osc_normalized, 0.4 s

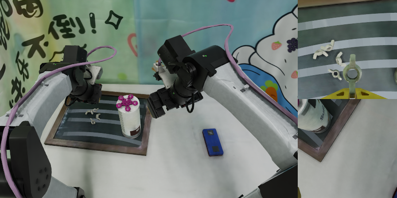R 276 -34 244, 33 21 -92, 52 -85 -1, 90. L 353 233 171, 47 -4 -88, -12 -99 -2, 4. Camera -118 -2 726, 65 5 -76, 7 -100 -1

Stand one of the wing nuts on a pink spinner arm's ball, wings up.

[-0.053, -0.279, 0.021, -0.005, 0.007, -0.138, -0.90, -0.082, -0.183, 0.193, 0.008, 0.001, -0.186, 1.00]
